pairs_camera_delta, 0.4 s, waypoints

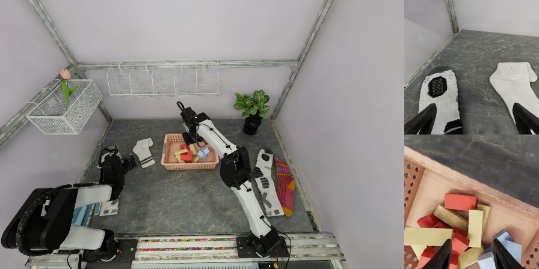R -61 41 871, -19 40 90, 90 -30 32, 51. L -419 121 812, -34 -41 85, 94 -23 27, 94. Camera 790, 0 -64 -77

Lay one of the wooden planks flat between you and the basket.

R: position x=+3 y=+28 z=+53 rotation rx=+0.8 ry=+3.6 rz=+0.2 grip=-8 | L: position x=+0 y=+0 z=+0
